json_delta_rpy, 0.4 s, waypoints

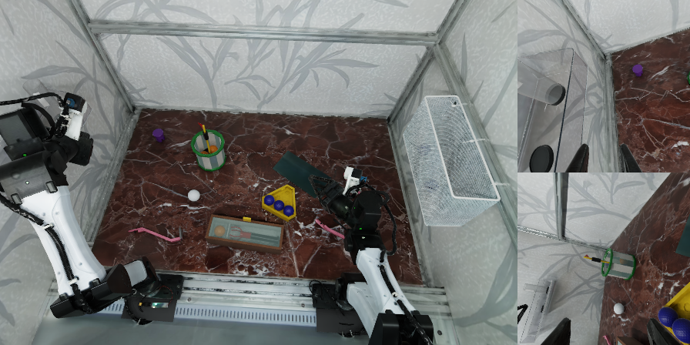R 288 -190 211, 73 66 -14, 11 -32 -94, 58. L 272 418 418, 79 23 -57, -3 -92 -40, 26. Camera -139 -43 972, 51 3 -86, 6 -100 0

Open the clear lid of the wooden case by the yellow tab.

{"left": {"position": {"x": -16.1, "y": -124.9, "z": -103.2}, "rotation": {"roll": -9.2, "pitch": 20.4, "yaw": 0.7}}}
